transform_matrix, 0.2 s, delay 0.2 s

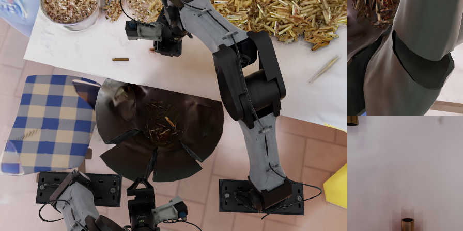R 390 50 10, -2 39 -92, 100 2 -1, 7. L 0 76 -71, 70 10 -71, -70 -7 -71, 91. Camera -1 -9 854, 23 1 -97, 4 -100 0
right matrix: -0.011 1.000 -0.018 0.390 0.920 0.017 0.392 0.050 0.392 -0.012 -0.920 0.010; gripper: 0.007
left matrix: 0.125 -0.705 0.698 0.000 -0.992 -0.075 0.103 0.076 -0.021 -0.705 -0.709 -0.071; gripper: 0.091

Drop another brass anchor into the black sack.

right matrix: 0.149 0.988 0.048 0.346 0.916 -0.156 0.370 0.049 0.373 -0.011 -0.928 0.060; gripper: 0.000
left matrix: 0.126 -0.705 0.697 0.000 -0.992 -0.076 0.102 0.075 -0.019 -0.705 -0.709 -0.070; gripper: 0.092
